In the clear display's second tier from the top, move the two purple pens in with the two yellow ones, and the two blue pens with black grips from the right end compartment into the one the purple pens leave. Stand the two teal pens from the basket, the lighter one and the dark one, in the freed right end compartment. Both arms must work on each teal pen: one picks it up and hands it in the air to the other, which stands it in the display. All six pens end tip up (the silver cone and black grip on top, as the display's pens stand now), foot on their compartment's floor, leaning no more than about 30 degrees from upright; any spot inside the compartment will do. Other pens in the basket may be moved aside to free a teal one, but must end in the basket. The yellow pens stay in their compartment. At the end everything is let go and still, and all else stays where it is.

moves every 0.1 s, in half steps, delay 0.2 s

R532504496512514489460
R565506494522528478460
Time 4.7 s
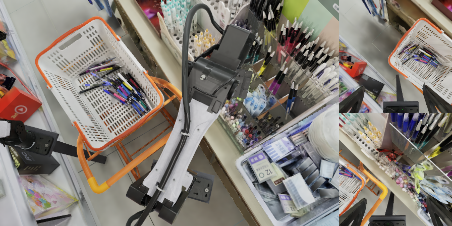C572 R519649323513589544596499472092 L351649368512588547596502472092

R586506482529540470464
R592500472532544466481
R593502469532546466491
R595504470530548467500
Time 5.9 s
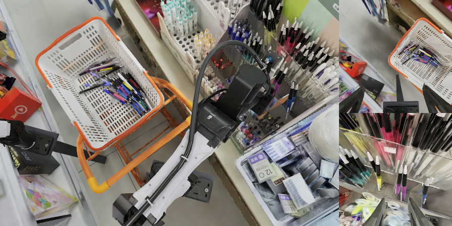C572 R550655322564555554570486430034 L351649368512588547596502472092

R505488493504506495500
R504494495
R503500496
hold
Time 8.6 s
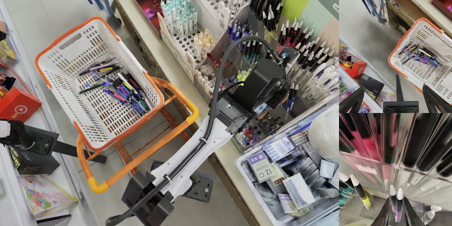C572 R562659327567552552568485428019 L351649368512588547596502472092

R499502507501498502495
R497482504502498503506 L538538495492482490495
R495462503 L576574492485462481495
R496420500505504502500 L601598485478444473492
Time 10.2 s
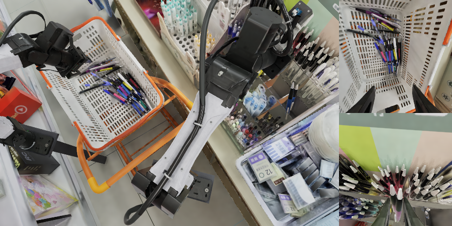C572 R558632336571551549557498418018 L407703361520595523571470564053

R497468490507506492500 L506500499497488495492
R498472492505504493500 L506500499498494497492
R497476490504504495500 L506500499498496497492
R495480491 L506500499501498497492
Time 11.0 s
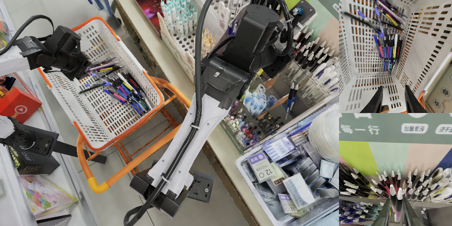C572 R558627335575547547554499416018 L408703361521595523565469570030

R500506500 L499502498500502500492
R500506500 L500500500500502500492
R500504500 L500500500500500500492
R500504500 L500500500500500500492
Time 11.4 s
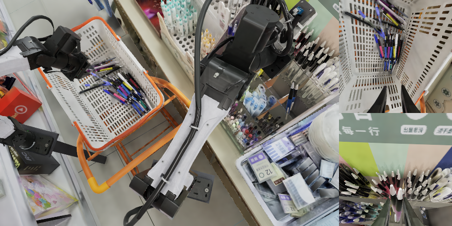C572 R558628335575547547554499416018 L408704361521595522565470570017

L500498500500500500494
L500498500500500500495
L500498500500500500495
L500498500500500500495
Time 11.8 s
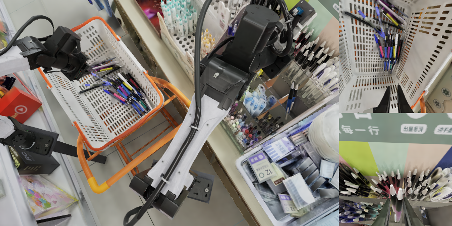C572 R558628335575547547554498416018 L408704361521595522565470570004

hold
hold
hold
hold
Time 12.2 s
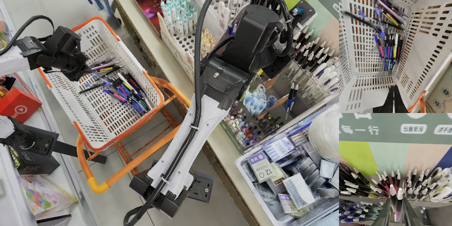C572 R557628335574547547554499416018 L408704361521595522565470570000

R501534502 L515548506
R501566502500498500500 L528598510
R500600500 L532644505496500505500
R499614498494498506500 L523662496492500511500
R499616498488498511500 L525656500495498507500
R499614498486500517500 L527650503497496506500
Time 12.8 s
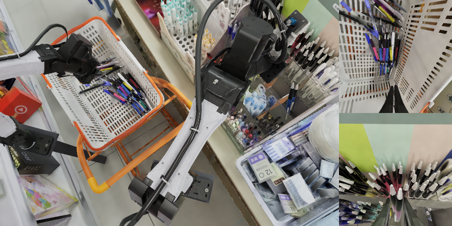C572 R557639335574546549555500417018 L415722364523594523566467568000

R502596499491500512500 L521640504497496506500
R504582500494502510500 L516630505498496508500
R505566497495502507500 L514600513498496505500
R504552495497502504500 L516576521502496503500
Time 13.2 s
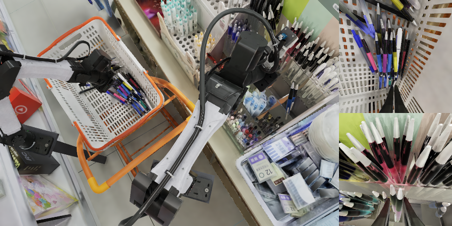C572 R556653336571553547557498418018 L420746364522595521566469568000

R506540494 L519534526506496499500
R505534493 L515510524506496499500
R505524493497502504514 L511498519506496499500
R505520493497502504510 L510498517506496499500
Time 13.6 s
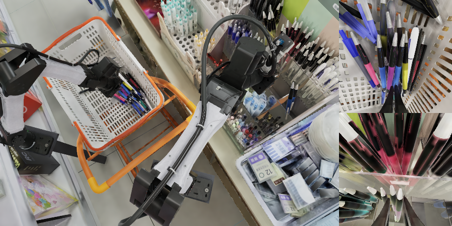C572 R556657336570553547557498418018 L421756364520596520567472569000

R505520493 L506500515504496500500
R506520494 L506500515
R505520493 L505500513
R505516493 L502500508
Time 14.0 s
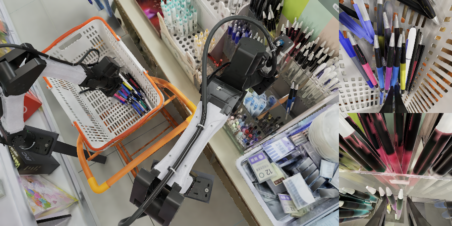C572 R556657336569554548557499418029 L422756365521596521566471569000

R505514493 L500500504
R485486485
R465460478
R454436471500500496495
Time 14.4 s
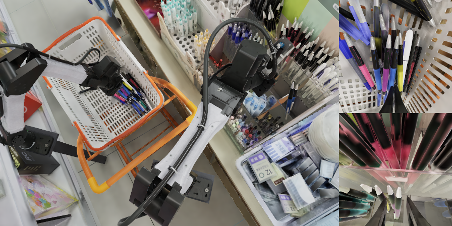C572 R557660334569556546556498417029 L422756366520595522565470569000

R453418469501498490495
R483426450492492477500
R509442429478486469500
R526470410462478464500
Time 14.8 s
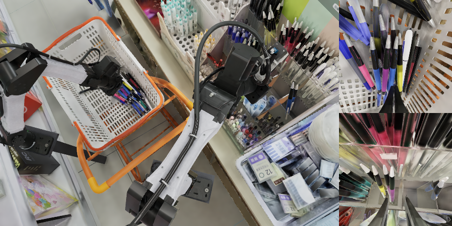C572 R551655327570558543555495417024 L422756366520595522565470569000

R531500403448474465500
R515508444457474476500
R499498487473476485500
R491494512486480492500
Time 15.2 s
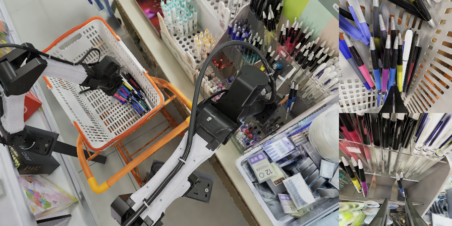C572 R557653310577553534555470422024 L422756366520595522565470569000

R492494511494486494500
R493494508498490497500
R493492508499492498500
R494490506501494497500
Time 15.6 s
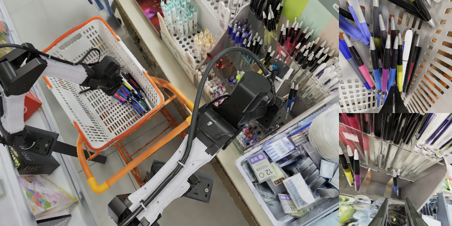C572 R556654310576553536559465427024 L422756366520595522565470569000

R496492505
R496492505
R497494504
R499496503
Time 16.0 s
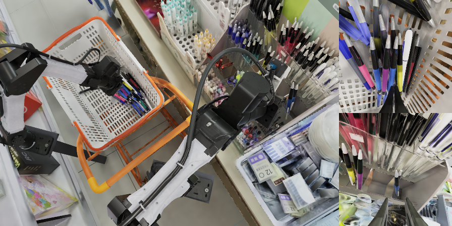C572 R556653311576553538560464429024 L422756366520595522565470569000

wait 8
R514504508 L503504501
R529512516 L505508502
R538526520 L506512503500498500500
R541536521496500505500 L505512502
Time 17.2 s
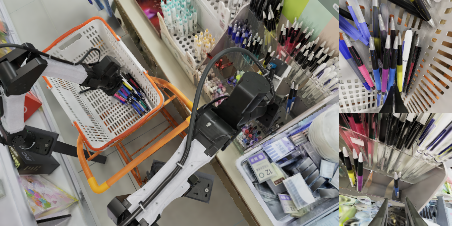C572 R557652312577550539560464428024 L423756366520595522565470569000

R537536514496500505500 L507510501
R531536510496500505500 L507510501500496500500
R524532505495500503500 L507506501
R520532503493500504500 L504504500
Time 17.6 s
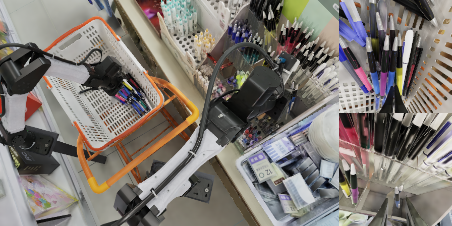C572 R563655316577550540560465428024 L423758367520595522565470570000

R515532498494500506500
R512530498494500506500
R507526496496500505494
R505524497496500505494
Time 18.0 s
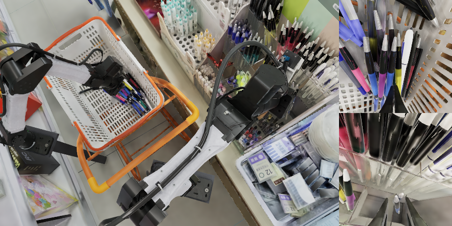C572 R566656317577550539560464428022 L424758367520595522564470571000

R504524495496500505489
R504526495494500506490
R506524494494502506492
R504524495496502505494
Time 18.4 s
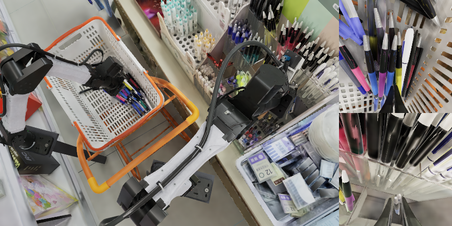C572 R566656317577550540560464428010 L424759367520595522564470571000

R503524494496502505495
R502524495496502505495
R500522496496500505504
R497504495496500505500 L501506502
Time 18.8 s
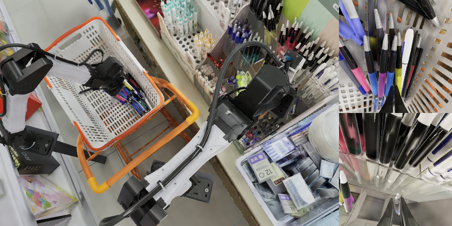C572 R566656317577549540560464428010 L424759367520595523564470571000

R494484494496500505500 L504512503
R498442492499504507500 L505518504
R503400494506506506500 L504520503
R512360500514508501500 L502514503
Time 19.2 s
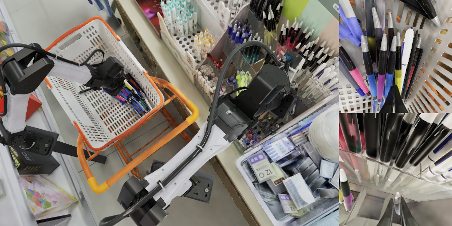C572 R565657316575555537562464430010 L425760368520595523564470571000

R514326504525508495500 L501508502
R508326507527508494500
R503338510525506495500
R485386531528508501500 L501500502500500500513
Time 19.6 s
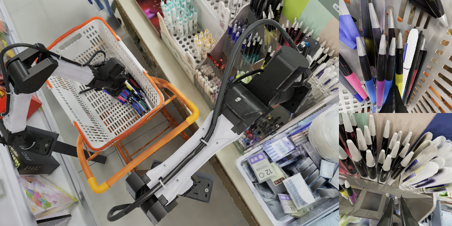C572 R568637316573559535560469427010 L425762368520595523564470571000

R468426550531512503500 L501500502500500500513
R450460567532514508500 L500500500500500500509
R446468571530518509500
R465462540524518503500
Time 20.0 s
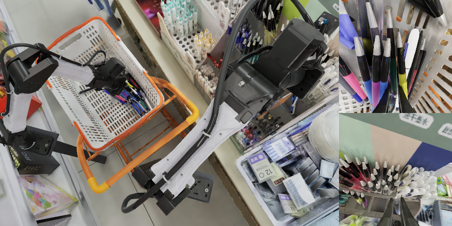C572 R564630323570560538560478423010 L425762368520595523564470571012

R483456511521516497500
R496450493517512493500
R494450494514508492500
R493450495513504490500
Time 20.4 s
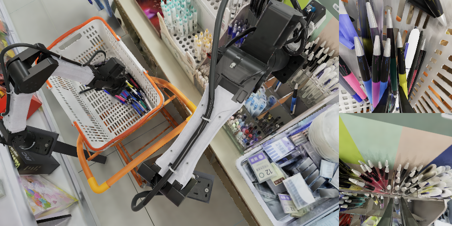C572 R561632329569562537557485419010 L425762368520595523564470571012

R491456496511504491500
R492464498510502492500
R492470498508502493500
R495478496504500495500
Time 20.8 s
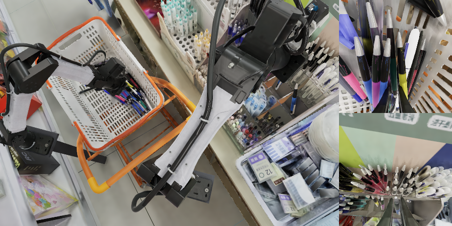C572 R561628329571559538555487417010 L425762368520595523564470571012

R495484496
R495488496
R496494497
hold
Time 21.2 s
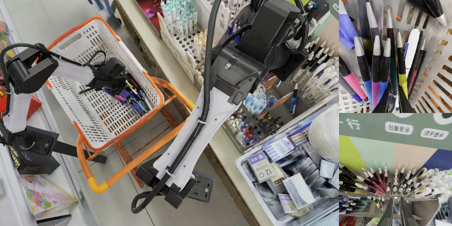C572 R560626329572557538554487417010 L425762368520595523564470571012

hold
hold
R504534500508502502500 L497502502
R508566498517504506500 L493502504
R504604491513504511500 L490502506
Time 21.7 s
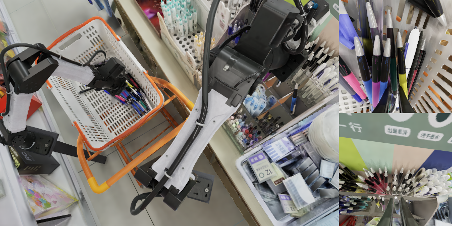C572 R561625329574554540554489416010 L425762368520595523564470571012

R503624494509504516500 L488502507
R503632496503502514500 L489502504
R502632495500502512500 L489504504
R501614493497502511500 L489502504
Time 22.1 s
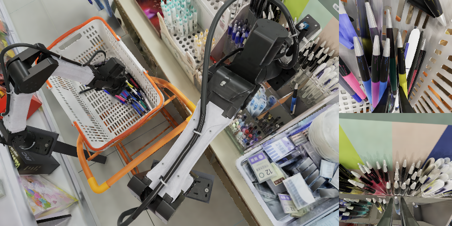C572 R561638329574551544553496415010 L425762368520595523564470571012

R500594491496502509500 L489504501
R501568490498502508500 L489504501
R501554490499500507500 L489504501
R502540492498500505500 L489504501
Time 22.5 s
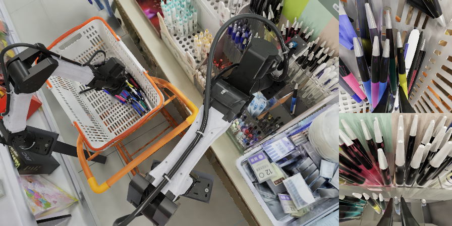C572 R561652329573553543553497415010 L425762369520595523564469571012

R500536491498500505500 L493502499
R501532493497500506514
R501530493497500506508
R501530493497500506500
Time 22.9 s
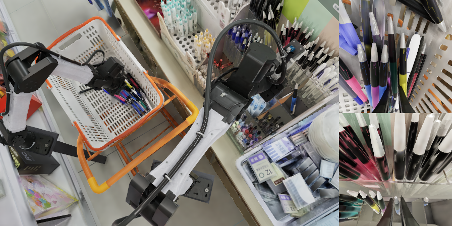C572 R561653329573552544553497415017 L424762369520595523564470571012

R501530493497500506500
R502524495498500505500
R501514497
R500506500
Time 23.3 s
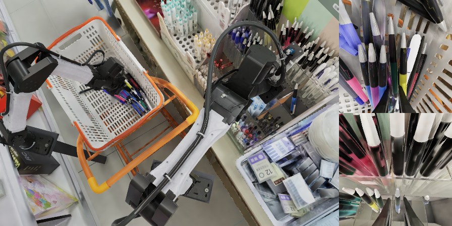C572 R561656328572555543553497415018 L424762369520595523564470570012

R483486491 L503504501
R469464481 L504510503
R458448473 L505514504
R459428475504502495500 L505520504
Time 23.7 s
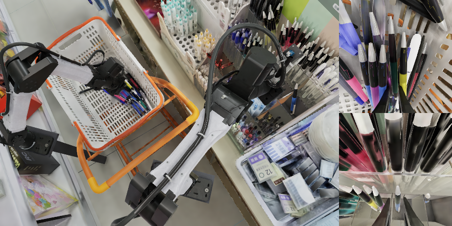C572 R559657326571557542553497415018 L424763369520595523564470570012

R482440467498492485504 L503520505
R505464451489484476500 L502520503
R524498436475474471500 L498518501
R531530432463466470500 L500514500
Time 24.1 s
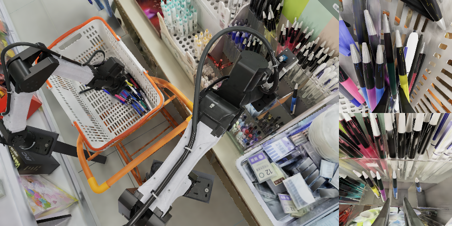C572 R555649320572553544554496416021 L425764369521595523564469570012

R518534463467468482500 L505506504
R501522493476472490500 L506502506
R493506513488480495500 L507500508
R494502510494488497500 L507498508
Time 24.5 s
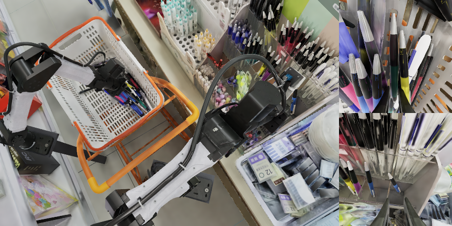C572 R559653310573551544561479423021 L424766369520595522564470571012

R498502505496494497500 L506496506
R499502503496496497500 L503496505
R499502503 L503496505
L503498505
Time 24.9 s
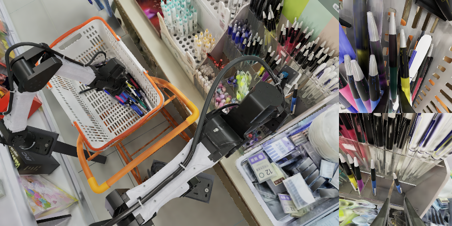C572 R559653310572551546563477426021 L424766369520596522564470571012

L502498503
hold
hold
hold
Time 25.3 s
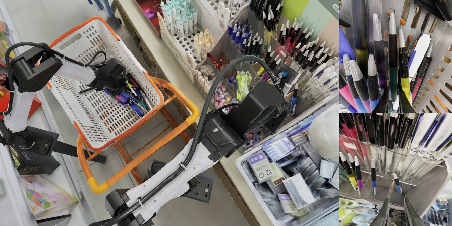C572 R559653311573551546563476426021 L424766369520596522564470571012

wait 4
R514508508496496497500 L502500503
R526516518493494495500 L502502503
R532528525485490494500 L502502503
R534536524484490495500 L502504503
R530532522486492496500 L502504503
R526528518490494499500 L504502503
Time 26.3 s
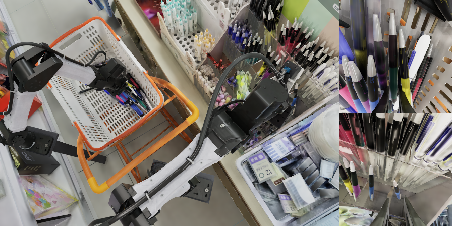C572 R564656315573550547565471430021 L424766369520596522564471571012

R520524512493496499500
R517520509
R514518504
R510518501
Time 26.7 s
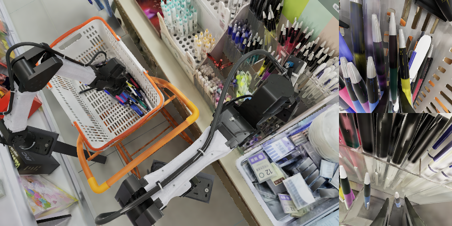C572 R567657317573549547566468432021 L424766369520596522564471571012

R508518498496502505494 L501500502502500499495
R507518496496502505494 L501500502502500499495
R507516496496502505490 L500502500500500500494
R506516494496502505492 L500502500500500500495
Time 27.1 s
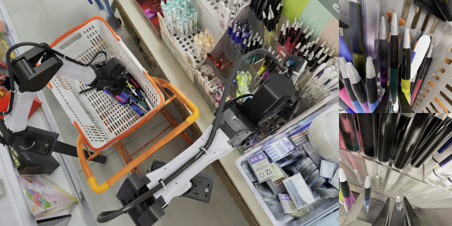C572 R568658318573549548567468433016 L425766369520595522564470570010

R506514494497502504494 L500502500500500500495
R504514495497502504495 L500502500500500500504
R503514496497502504495
R503514498497502504495
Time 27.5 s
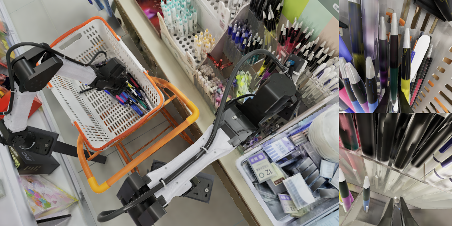C572 R568658318573549548566467433008 L425766369520595522564470570010

R502514499497502504504
R501496497 L500490496
R498478497 L497480490
R497442495501504506500 L498470488
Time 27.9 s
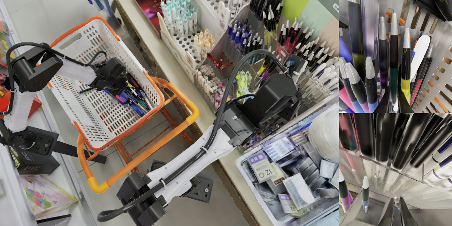C572 R568658318572550548567467433008 L425766369520595522564470570010

R498408492505506504500 L496460484
R502374495512510500500 L490438478
R505344497518510495500 L486420471
R505334497519512494500 L485410465
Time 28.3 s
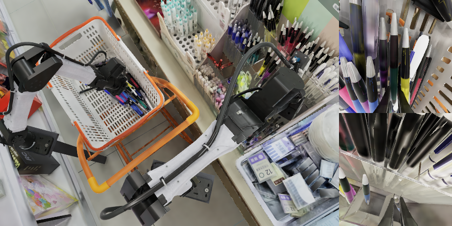C572 R567653316568559544568470433008 L424764369520595523564470570010

R504340495518512495500 L483414461
R490376510521516500500 L482444464
R475410525523520503500 L484468472
R460446543523524508500 L483488473
